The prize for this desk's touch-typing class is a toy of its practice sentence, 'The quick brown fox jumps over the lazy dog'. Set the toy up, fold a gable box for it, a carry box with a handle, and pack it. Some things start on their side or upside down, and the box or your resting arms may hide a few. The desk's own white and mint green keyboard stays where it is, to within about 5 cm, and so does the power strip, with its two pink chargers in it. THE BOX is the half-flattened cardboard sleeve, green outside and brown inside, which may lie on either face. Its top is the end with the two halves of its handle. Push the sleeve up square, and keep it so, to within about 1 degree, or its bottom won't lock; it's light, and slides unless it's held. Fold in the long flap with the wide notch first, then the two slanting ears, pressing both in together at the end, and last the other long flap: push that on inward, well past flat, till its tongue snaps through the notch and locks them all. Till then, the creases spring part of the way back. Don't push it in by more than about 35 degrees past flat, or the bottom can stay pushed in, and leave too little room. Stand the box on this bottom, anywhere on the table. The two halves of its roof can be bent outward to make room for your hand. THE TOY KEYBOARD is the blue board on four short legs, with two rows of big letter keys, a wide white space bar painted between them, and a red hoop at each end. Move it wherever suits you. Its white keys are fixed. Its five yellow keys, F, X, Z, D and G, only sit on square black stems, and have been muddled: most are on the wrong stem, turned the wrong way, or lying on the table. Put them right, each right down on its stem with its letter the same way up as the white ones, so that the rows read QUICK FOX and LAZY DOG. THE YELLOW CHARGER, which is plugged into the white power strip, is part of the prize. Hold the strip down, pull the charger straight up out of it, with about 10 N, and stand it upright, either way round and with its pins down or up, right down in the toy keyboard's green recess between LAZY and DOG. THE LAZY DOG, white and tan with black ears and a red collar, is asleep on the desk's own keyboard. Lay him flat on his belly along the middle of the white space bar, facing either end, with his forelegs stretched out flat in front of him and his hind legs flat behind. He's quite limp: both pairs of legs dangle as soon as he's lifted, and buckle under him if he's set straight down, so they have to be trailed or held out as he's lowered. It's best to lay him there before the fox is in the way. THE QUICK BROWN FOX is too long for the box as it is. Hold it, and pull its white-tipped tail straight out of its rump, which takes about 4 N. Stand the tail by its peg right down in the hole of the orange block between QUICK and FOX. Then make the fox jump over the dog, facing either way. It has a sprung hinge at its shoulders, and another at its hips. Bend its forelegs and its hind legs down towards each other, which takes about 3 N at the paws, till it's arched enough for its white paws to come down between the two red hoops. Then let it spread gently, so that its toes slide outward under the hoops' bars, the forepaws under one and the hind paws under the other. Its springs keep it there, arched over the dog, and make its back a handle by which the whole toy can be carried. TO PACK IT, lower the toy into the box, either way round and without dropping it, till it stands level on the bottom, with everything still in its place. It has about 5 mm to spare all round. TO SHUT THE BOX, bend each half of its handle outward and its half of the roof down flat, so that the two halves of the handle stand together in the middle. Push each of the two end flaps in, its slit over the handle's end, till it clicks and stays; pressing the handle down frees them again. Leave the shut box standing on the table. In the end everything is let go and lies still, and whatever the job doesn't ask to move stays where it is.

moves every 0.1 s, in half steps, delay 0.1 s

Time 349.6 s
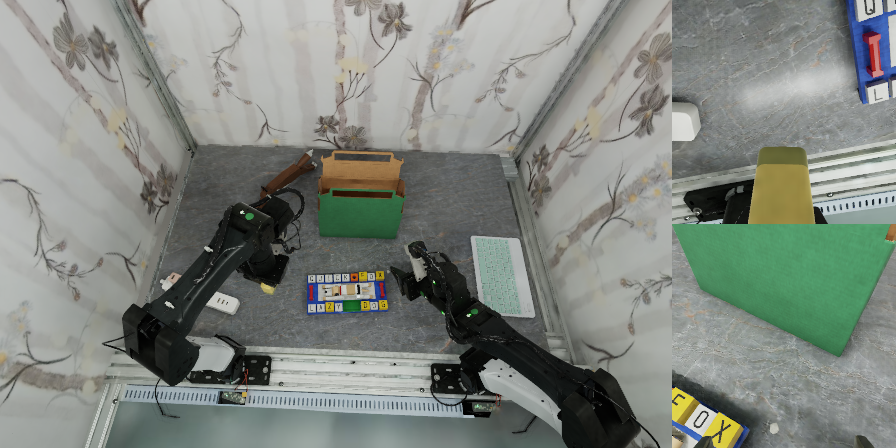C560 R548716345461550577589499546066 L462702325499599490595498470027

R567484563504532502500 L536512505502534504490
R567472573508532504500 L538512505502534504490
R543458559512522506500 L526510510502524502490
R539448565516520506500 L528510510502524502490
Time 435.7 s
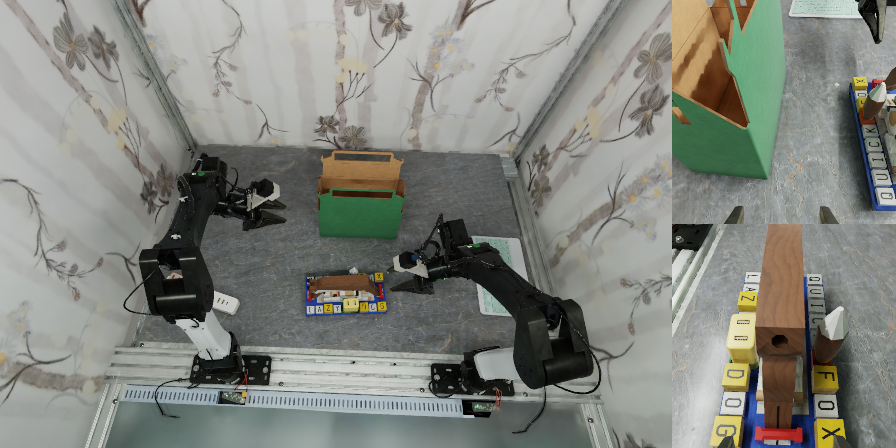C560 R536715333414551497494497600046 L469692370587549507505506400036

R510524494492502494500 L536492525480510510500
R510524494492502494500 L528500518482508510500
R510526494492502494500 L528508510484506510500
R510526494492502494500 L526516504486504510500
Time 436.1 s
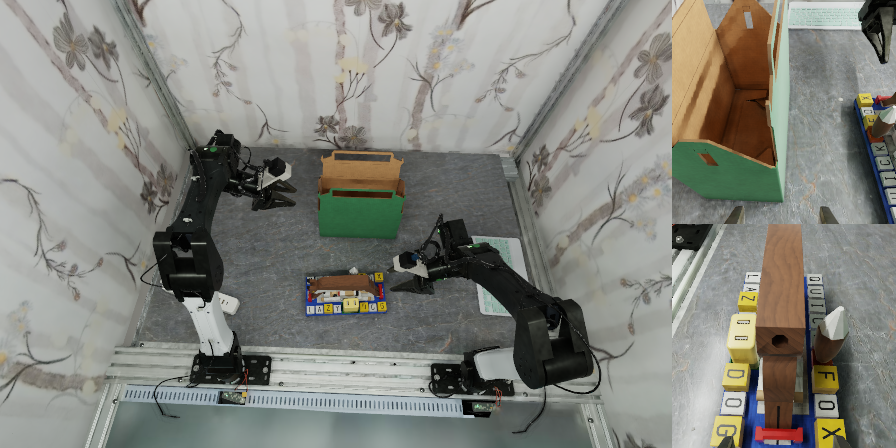C560 R536715333414551496494497600046 L475687377587550501499503400036

R510524494492502496500 L526522502488504510500
R508524494492502496500 L522522504490504510500
R508524494492502496500 L520522508492502510500
R510524494492502496500 L518522506492502510500
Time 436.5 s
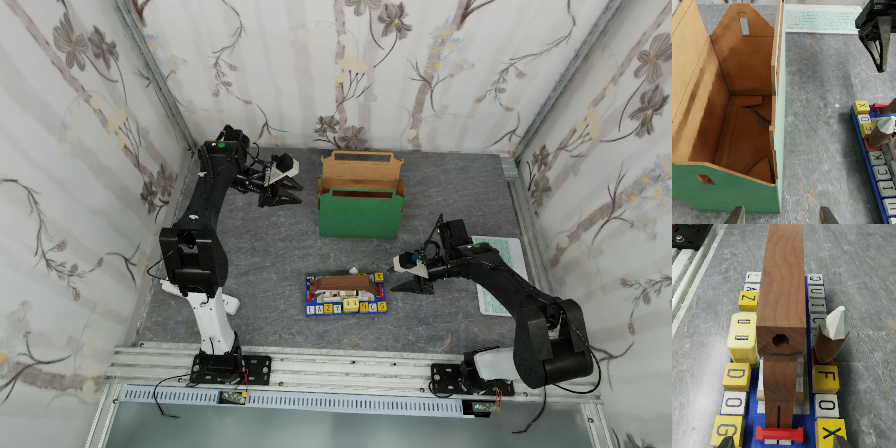C560 R536715333414551496494497600046 L479686378586550498497500400036

R510524494492502494500 L518522506494502508500
R508524494492502496500 L518522510496504508500
R508522494492504496500 L512524508496502508500
R508522494492504496500 L508522508498502508500
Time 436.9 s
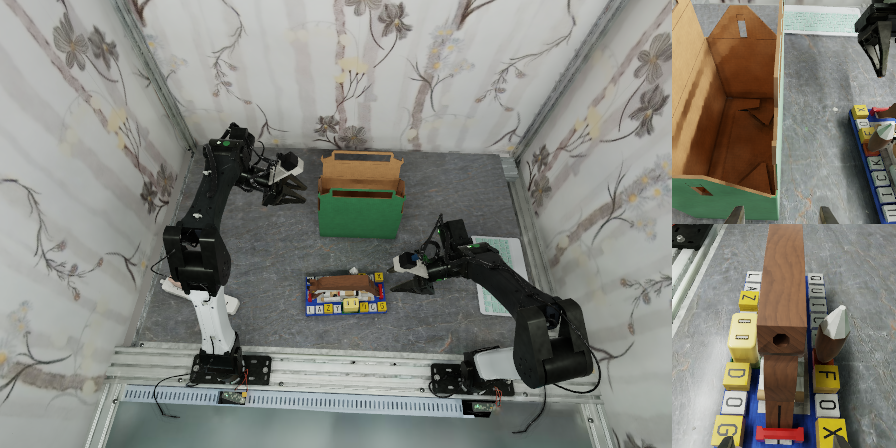C560 R536715333414551496494497600046 L482686378586551496496499400036

R508522494494504496500 L504522504498502508500
R508522494494502496500 L504522504498502508500
R508522494494502496500 L504522504498502508500
R508522496494502496500 L504522504498502508500
R508522496494504496500 L504522504498502508500
R508522496494504496500 L504522504498502508500
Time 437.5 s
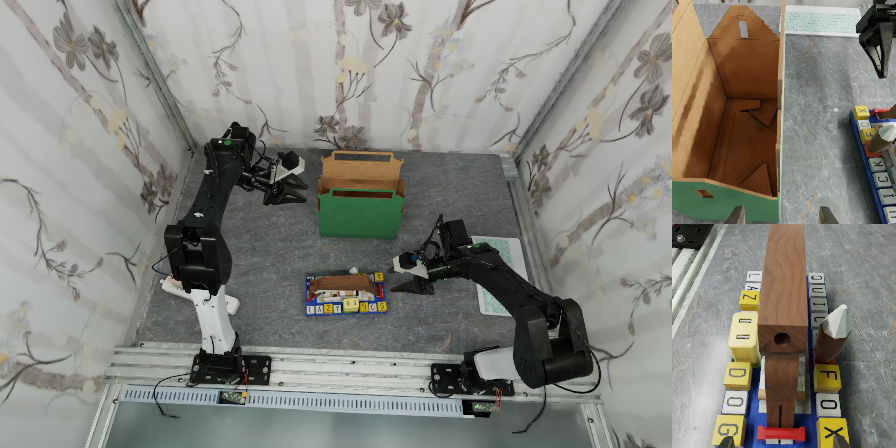C560 R536715333414552496494498600046 L482686379586551496496498400036

R508522496494504496500 L502520502498502508500
R508522496494502496500 L500512500
R508522494494502496500 L498504500
R508522496494502496500
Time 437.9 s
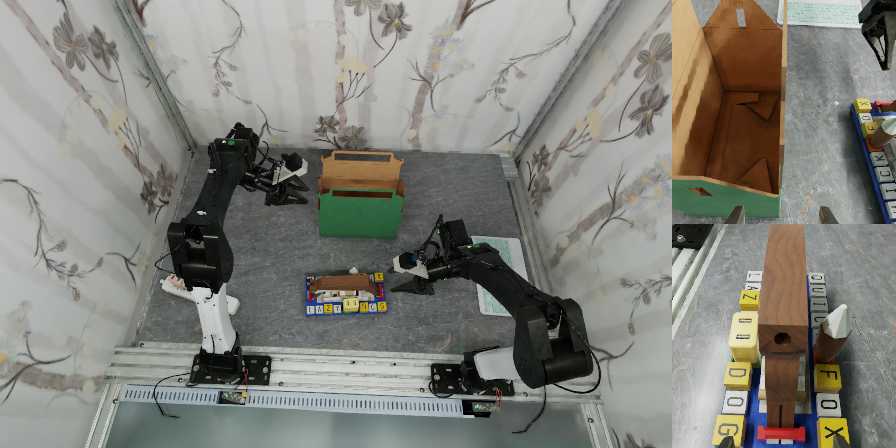C560 R536715333414552496494498600046 L483689379585553495495497400036

R508522496494504496500
R508522496494504496500
R508522496494502496500
R508522496494502496500
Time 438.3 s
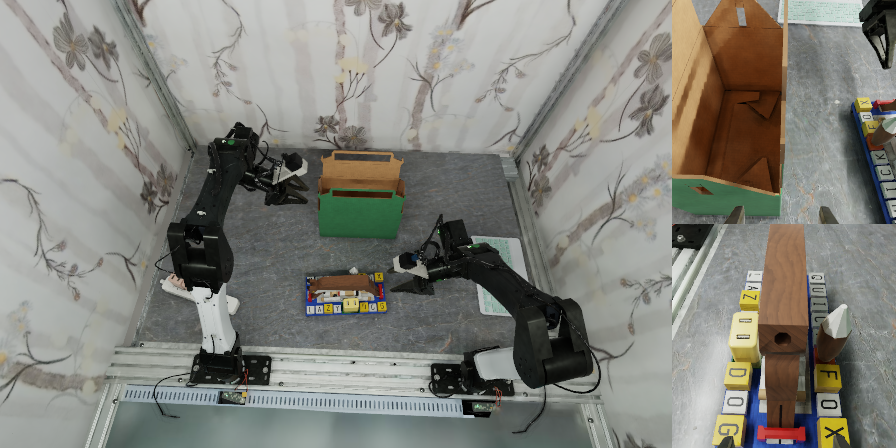C560 R536715333414552496494498600046 L482689379584554495495497400036

R508522496494502496500
R508520496494504496500
R508520496494504496500
R508520496494502496500
R508522496494502496500
R508520496494502496500
R508520496494504496500
R508522496494504496500
R508520496494502496500
R498494496494502492500 L514508498504500500500
R488466496494500488500 L526516496506502500500
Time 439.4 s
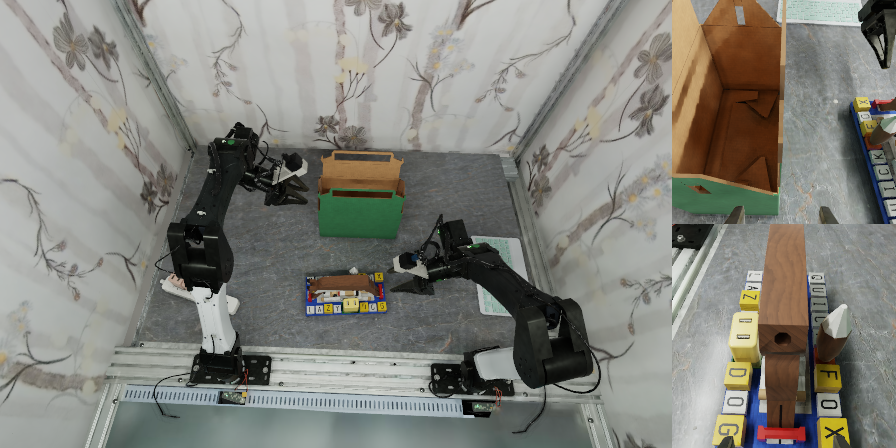C560 R536715332414552496494498600046 L482689379584554494495497400036

R484448498496500484500 L532522494508502500500
R480432498496498482500 L532514494508500498500
R482434492494500480500 L530502496512498498500
R486446490490502480500 L526490498514498498500
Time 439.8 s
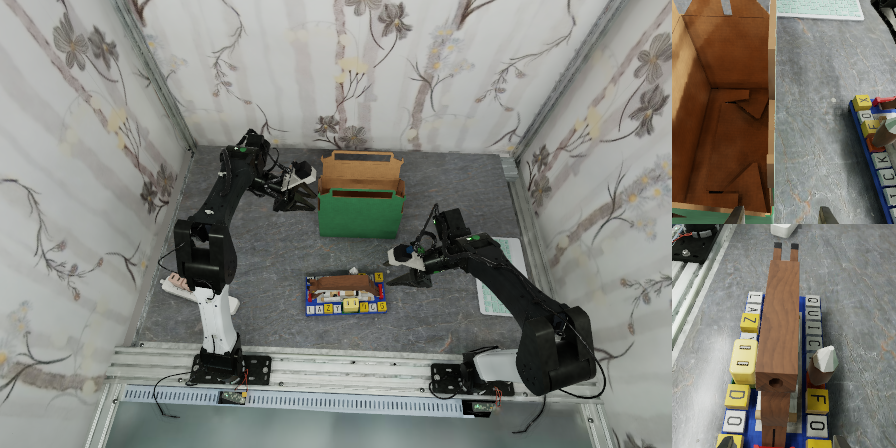C560 R532705334416554495491496600046 L487696378584554491493495400036

R476454488490504474500 L526488500514498498500
R468456490490506470500 L526488502512496498500
R468466492490506470500 L522492500508496498500
R460502501491512466500 L526494500508496498500
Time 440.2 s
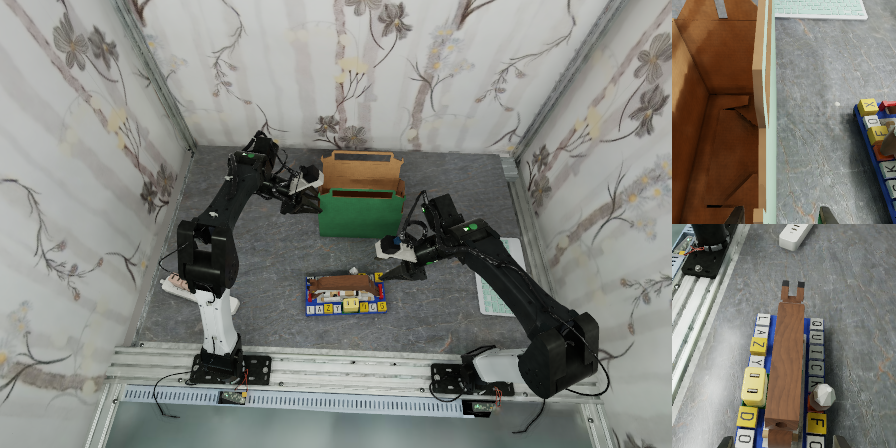C560 R525692332421560492487497599046 L492698377584554492492498400036

R452542505489516460500 L530494500508496498500
R450578507491518460500 L522490498508496498500
R454590519499520466500 L512484500508496498500
R464586531506522476500 L500476502508496498500
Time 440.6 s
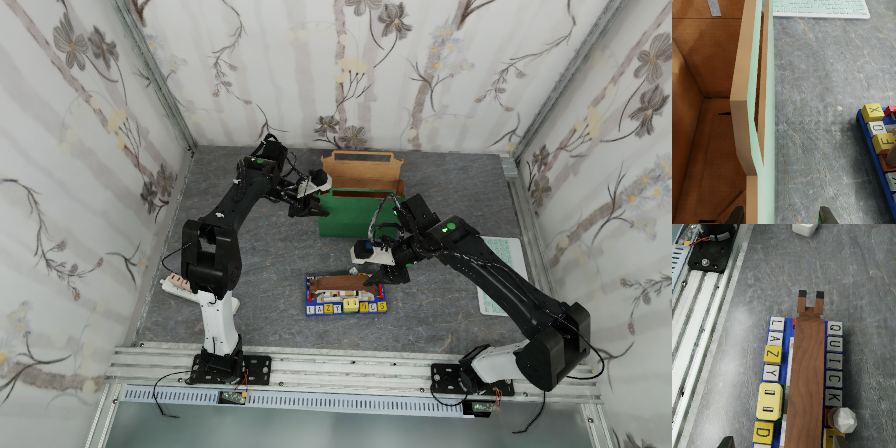C560 R516695328431571489487503599046 L496701377583555492492497400036

R482568530506520482500 L496474500508496498464
R492548530504516488500 L496474498508496498464
R498528528506512492500 L496476498508496498485
R500524522504508494500 L496476498506496498500
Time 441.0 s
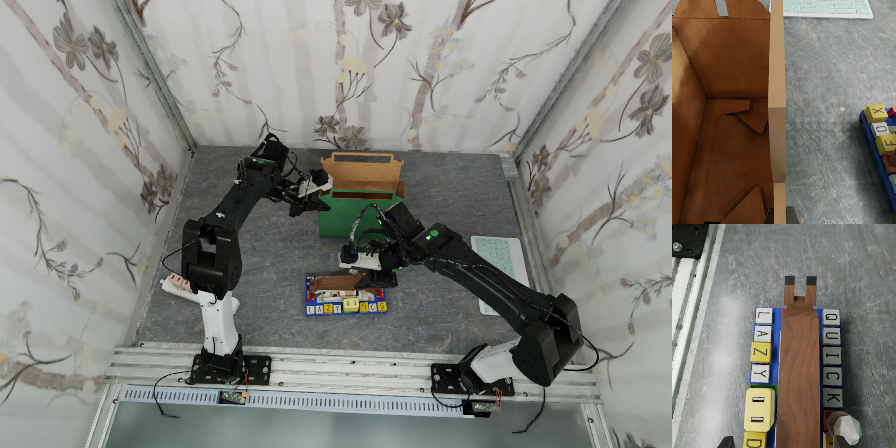C560 R513701329435576494493502600046 L497701377583555492492498400003

R502526518502506494500 L496476496506498498500
R502526514502506494500 L496476496506498498500
R502526514502506494500 L496476496506498498497
R502526514502506494500 L496476496506498498497
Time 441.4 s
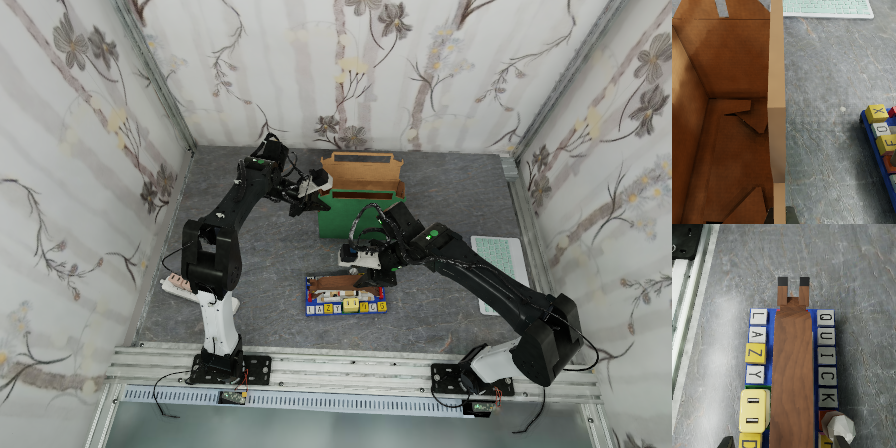C560 R513701330435576495494501600046 L497701377583555493493498400003

R502526512502506494500 L494474492522498496497
R504526512502504494500 L492474486536498495497
R502522510500504494500 L494478484546498493497
R502518510 L498480496554498493497
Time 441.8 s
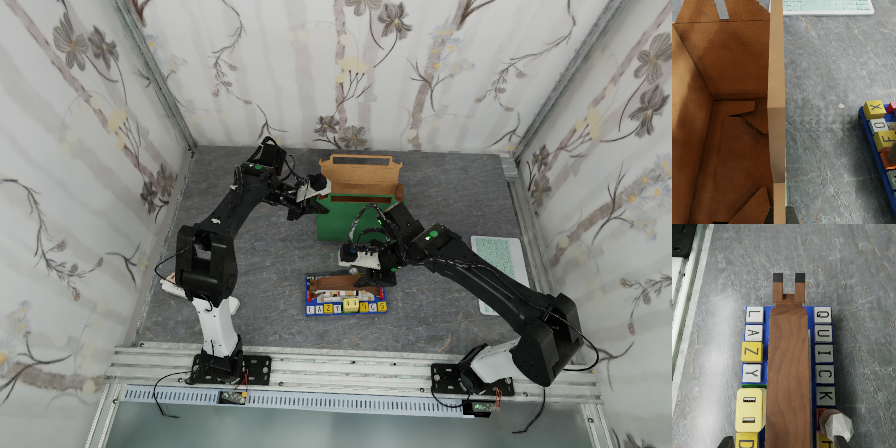C560 R513702331436576496495501600046 L495700374583555497493504400003

R502518508 L502486504558500493497
R502516508 L506488506560500493497
R502516508 L508488508562502493497
R502516508 L508486508564502493497
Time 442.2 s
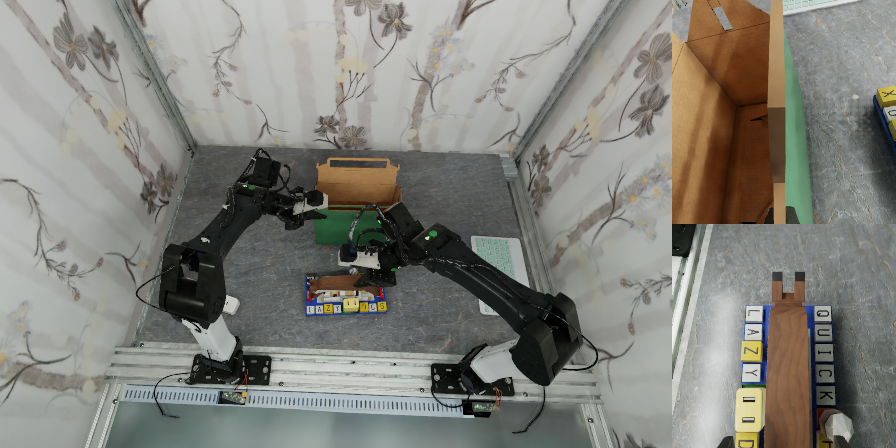C560 R513702331436577496495501600046 L494701370584554509494525403003

R502516508 L508484510566502493497
R502516508 L508486508566502493497
R502516508 L508490508566502493497
R502516506 L508490506564502493497
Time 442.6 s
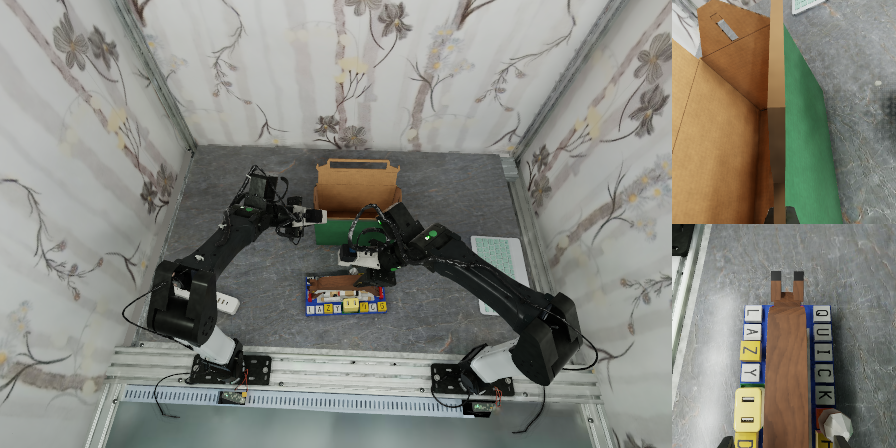C560 R513703331436577496495501600046 L494702368585549521494549413003

R502512504 L508494506564502493497
R500506504 L508496506562500493497
L508494508548500495497
L508492510530500496497
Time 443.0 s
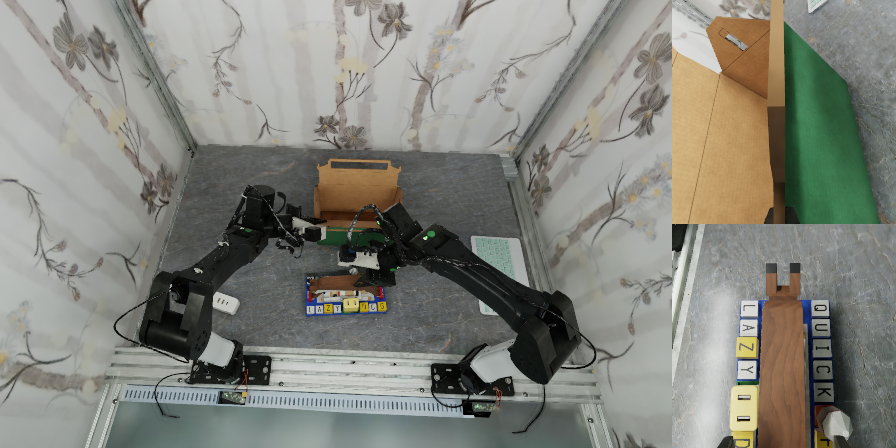C560 R513704332437578497496501600046 L494703367586539532494570429003

L506490510518500498521
L504490510514500498521
L504492508512500498516
L504496506510500498500
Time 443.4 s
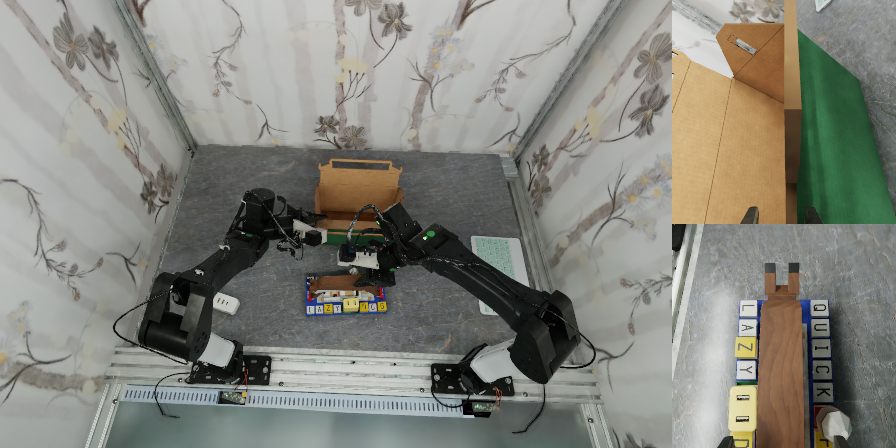C560 R513704332437578497496501600046 L494702368586536535495575434023

L502498506508500498500
L502498504506500498500
L476492494
L448482483504498500500
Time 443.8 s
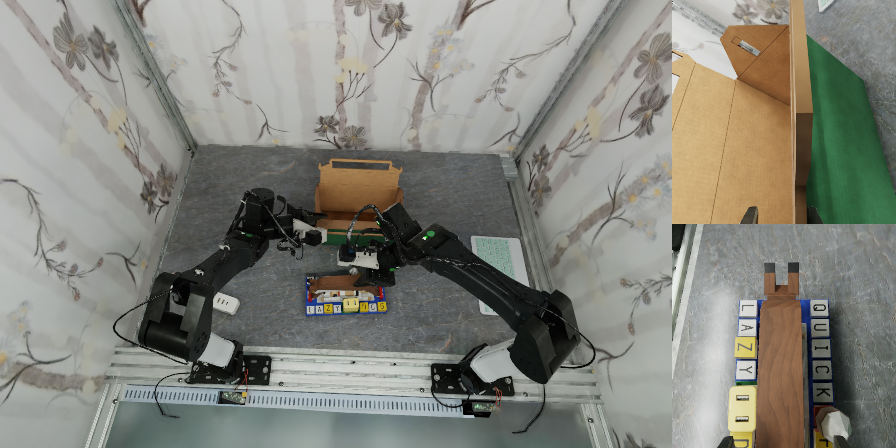C560 R513705332437578497496501600046 L495701368587536535495576435023

L438478475
L436480477488494496500
L446492479472492492500
L454506485458488491540
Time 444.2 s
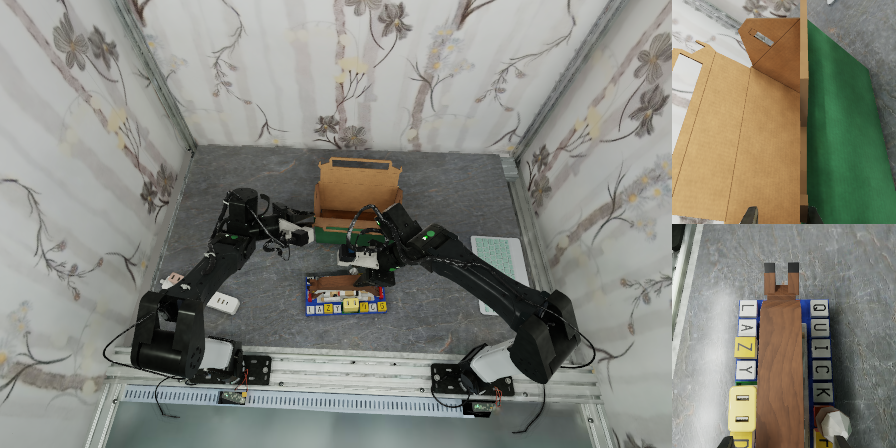C560 R513705332437578497496501600046 L485697366585535539498576435023

L460504491452484489540
L468494496450482489534
L470486500452480487513
L472484502452478487507
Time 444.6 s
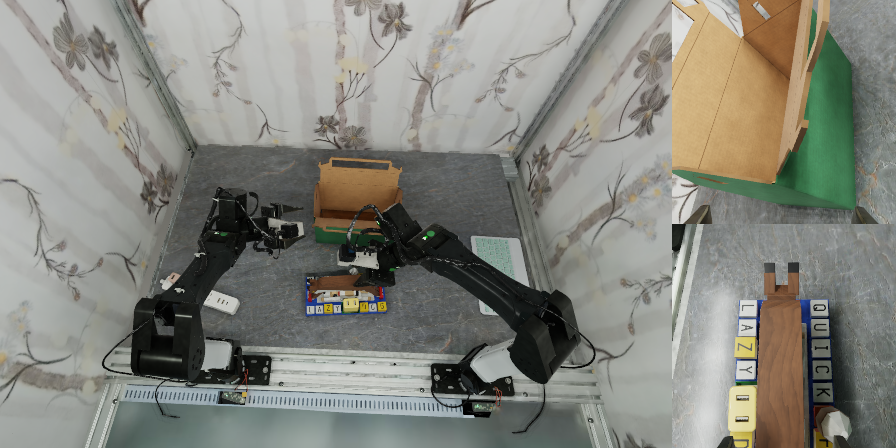C560 R513705332437578497496501600046 L479699365583542538506560420072

L474490502450478485500
L476490504450476485500
L476492508450476487500
L476496510448476487500
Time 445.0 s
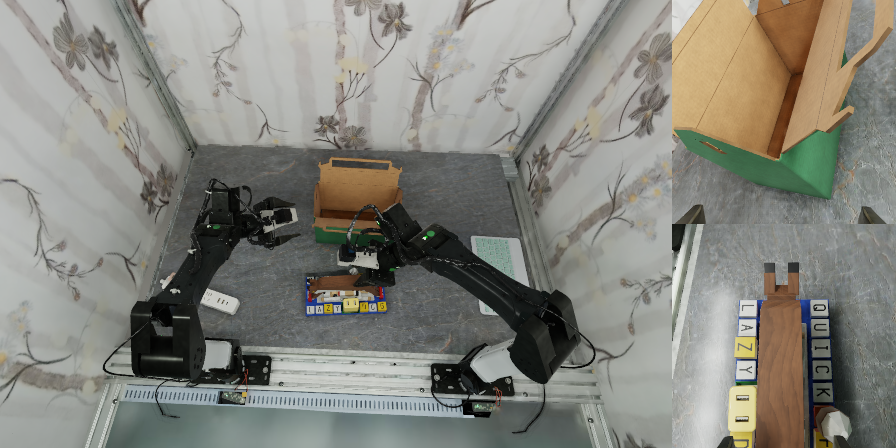C560 R513705332437578497496501600046 L475697366580546538519541411075

L478502514448474487500
L478506514446474487500
L480508514446472487500
L480506518448472489500
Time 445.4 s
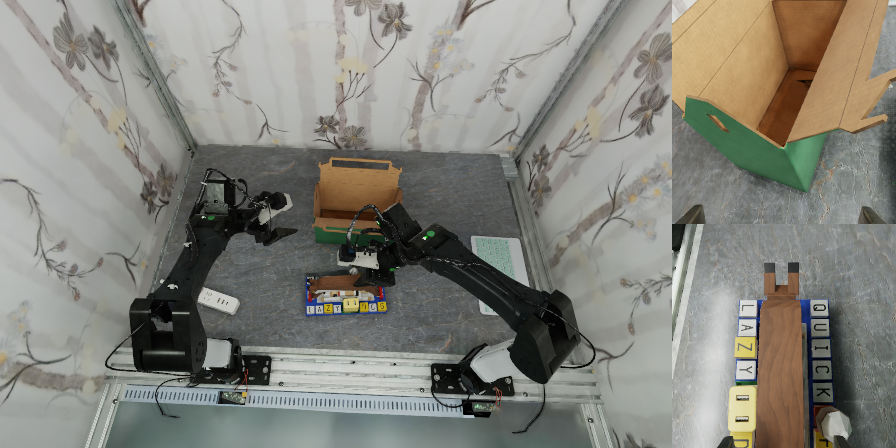C560 R513705332437578497496501600046 L472695367579550535530518406075

L480506520448470491500
L480506522448470491500
L482508522448470491500
L482508522448470491500
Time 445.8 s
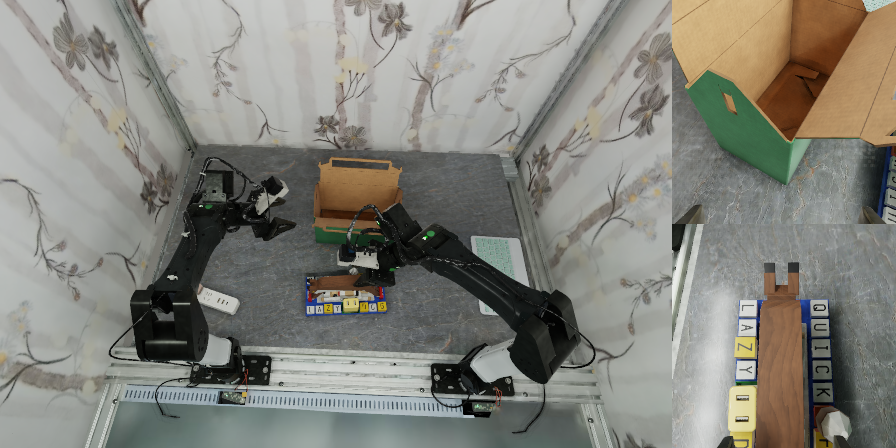C560 R513705332437578497496501600046 L471694369577554532542494409075

L484510522448470493500
L486508524448468493500
L488508524448468493500
L490508526446468493500
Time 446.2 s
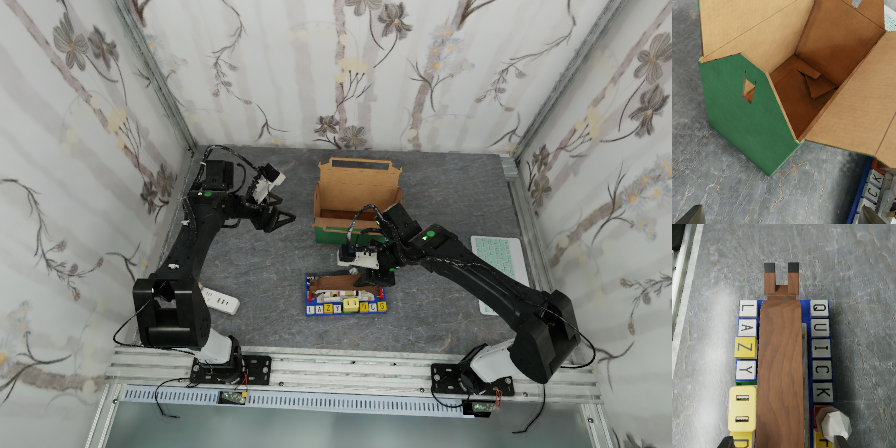C560 R513705332437578497496501600046 L470694372576558529552472419075

L492510526446470493500
L496510526446470495500
L500512524448470495500
L502512524448470497500
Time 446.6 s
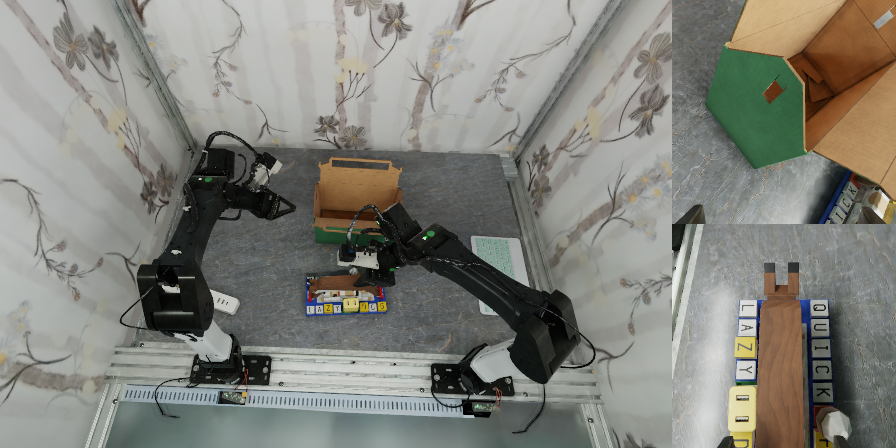C560 R513705332437578497496501600046 L469693376574562525561453436075

L506512524448470497500
L510512526446470497500
L512514526446470497500
L514514526448472499500
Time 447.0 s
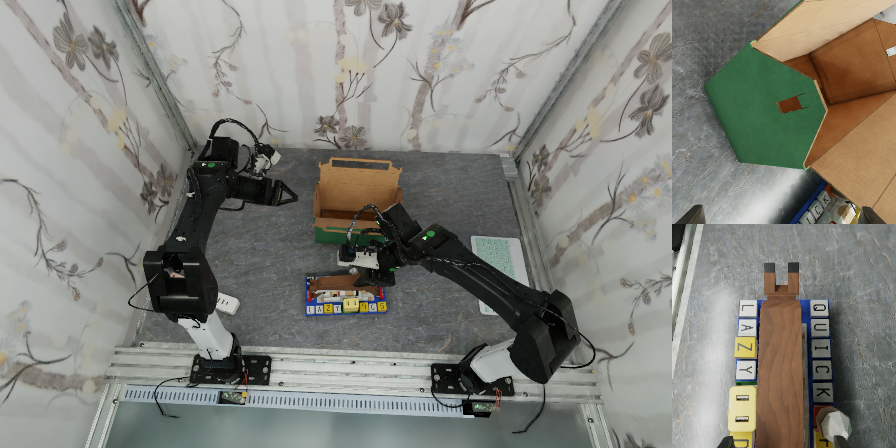C560 R513705332437578497496501600046 L470692380573566520567439457075

L516516522452476501500
L516516518458478501500
L510518510470484500500
L506518510474486502500
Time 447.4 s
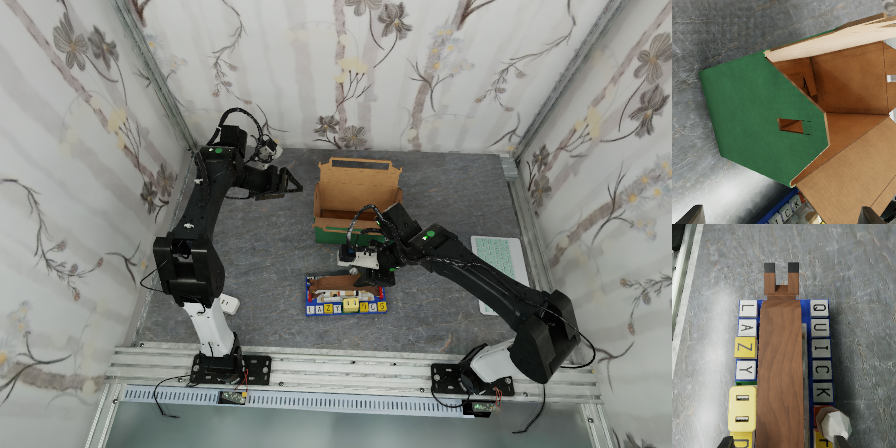C560 R513705332437578497496501600046 L473692384572568514570432477075

L506516514474488502500
L510514520474488502500
L512518518474488502500
L510520512476488502500
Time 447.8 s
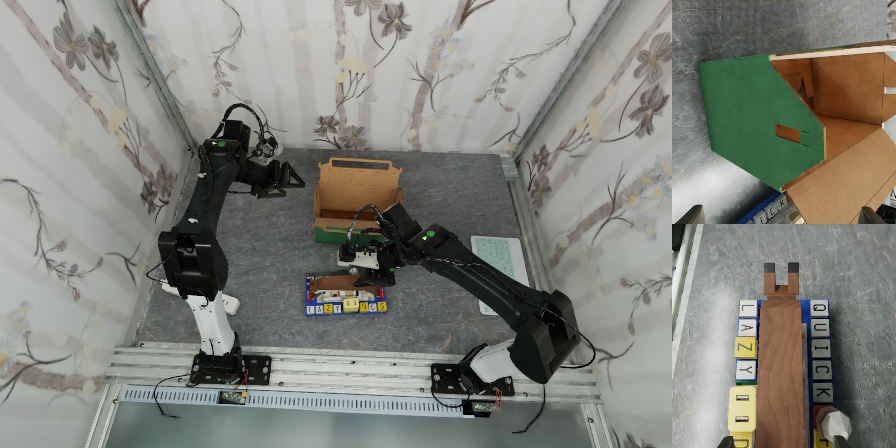C560 R513705332437578497496501600046 L474691386571569512570430488075

L506520508482490502500
L502520506486494502500
L500518506490496502500
L500518508494498502500
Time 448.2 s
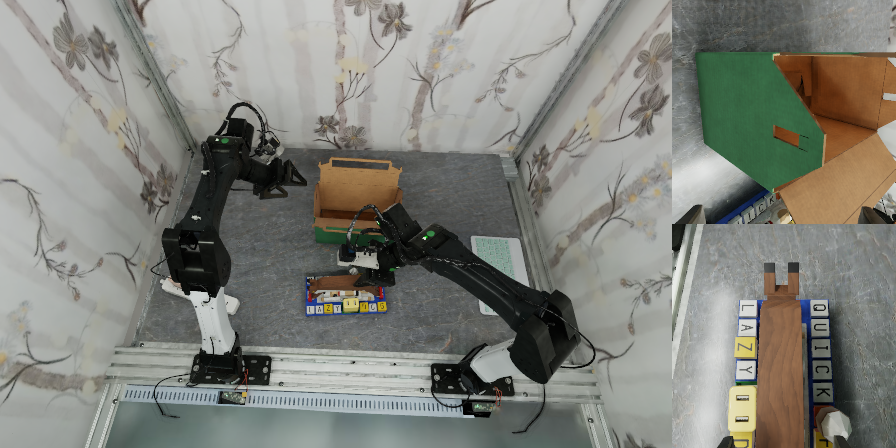C560 R513705332437578497496501600046 L475691386571570509571429495075

L500518508
L500518510
L500518510
L502518510
L502518510
L500518510
L500518510
L500518510
L502518510
L500518508
L500516508
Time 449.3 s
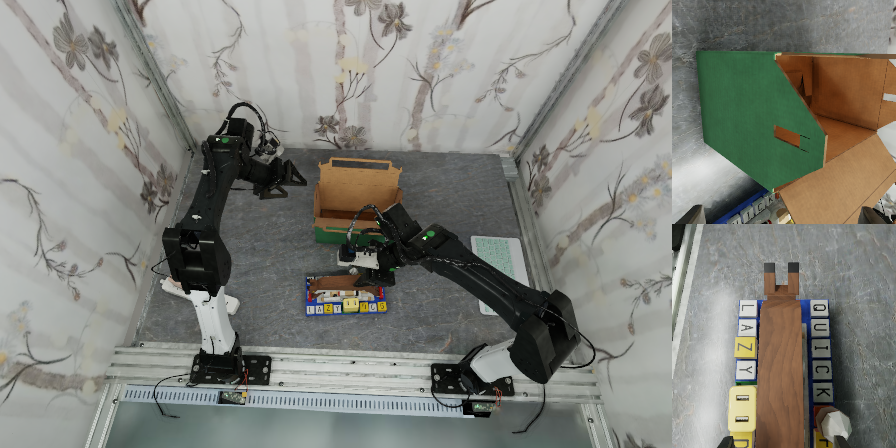C560 R513705332437578497496501600046 L475692386571570509571429496075

L500512506
L502512506
L502512506
L500512506
L500512506
L502512506
L502512506
L502512506
L502512506
L502512506
L500512506
L500508506
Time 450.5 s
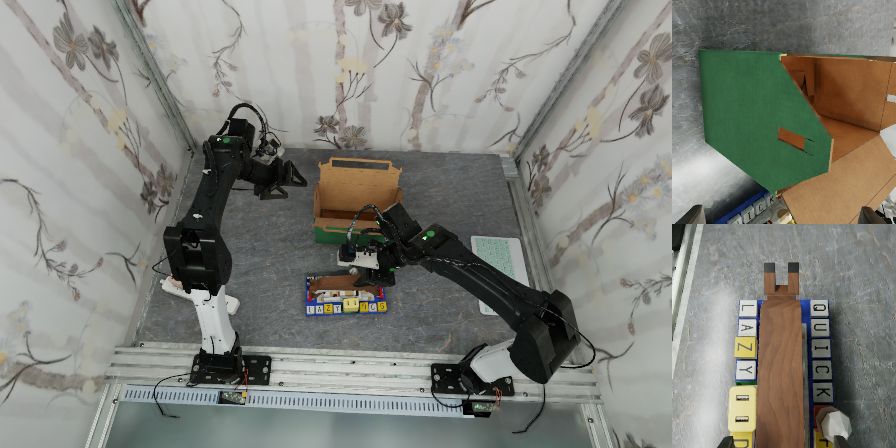C560 R513705332437578497496501600046 L475693386570571508571430497075

L500502504
L500500504
L500498504
L490494492506496500500
L484490482510492498500
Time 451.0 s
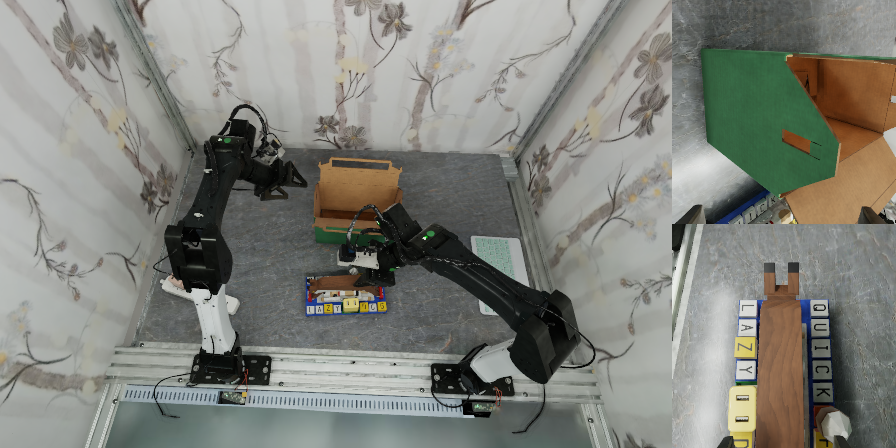C560 R513705332437578497496501600046 L475694386570571508571430498075

L478488474514490498500
L478470474520490498500
L478458486524490498500
L476462494522492498500
